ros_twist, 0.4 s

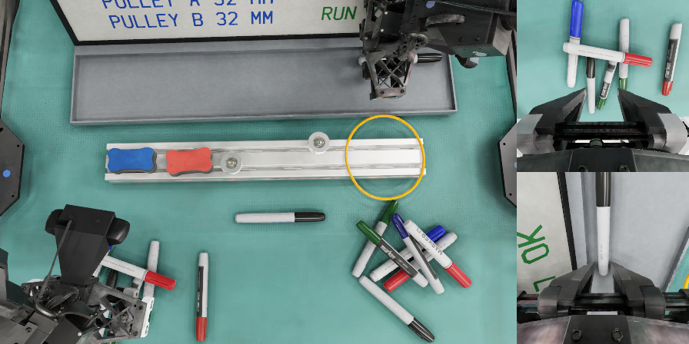R 190 -180 27, 23 2 -97, -97 -7 -23, 22. L -190 213 70, 3 1 -100, -16 -99 -2, 45. Camera -130 1 681, 20 0 -98, 0 -100 -1

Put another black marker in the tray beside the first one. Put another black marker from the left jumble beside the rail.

right_twist: {linear: {x: -0.026, y: -0.002, z: 0.089}, angular: {x: 0.00, y: 0.01, z: 0.06}}
right_gripper: {position: 0.034}
left_twist: {linear: {x: -0.005, y: 0.023, z: -0.007}, angular: {x: 0.01, y: 0.00, z: -0.02}}
left_gripper: {position: 0.046}
